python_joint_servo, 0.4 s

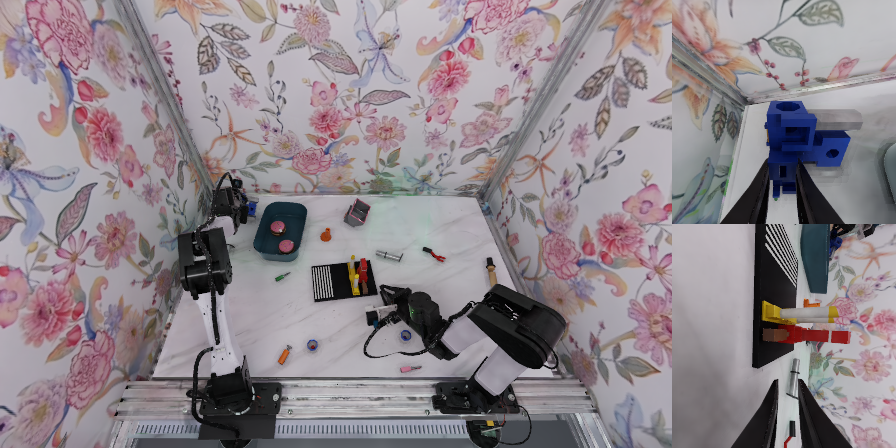R joints 41 97 12 61 9 -78, 282 -88 54, 78 48 -40, 41 9 91, 20. L joints 12 132 94 3 0 20, 607 435 79, 79 17 -58, 1 -96 -28, 26. Camera -124 71 882, 63 -1 -77, 0 -100 1
right.servo_j([0.714, 1.690, 0.214, 1.068, 0.149, -1.364])
right.gripper.move(0.020)
left.servo_j([0.214, 2.305, 1.639, 0.045, 0.008, 0.347])
left.gripper.move(0.026)

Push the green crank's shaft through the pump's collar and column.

right.gripper.move(0.019)
left.servo_j([0.212, 2.263, 1.631, 0.062, 0.003, 0.352])
left.gripper.move(0.000)
